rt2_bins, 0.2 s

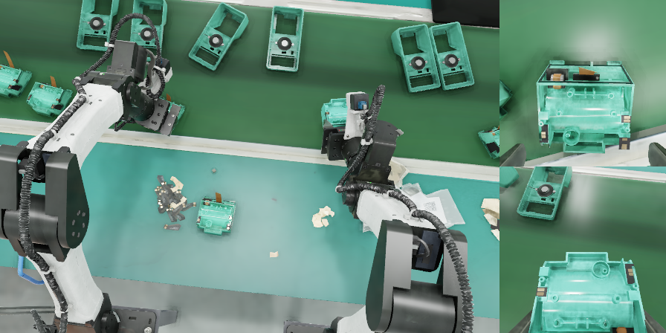R 460 -225 83, 84 15 -52, 18 -98 1, 72. L 456 199 50, 30 -8 -95, -30 -95 -1, 93. Camera 66 -42 865, 33 2 -94, 9 -100 1

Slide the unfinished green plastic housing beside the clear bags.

0 139 107 127 128 126 119 79 128 128 129 127 127 128 0
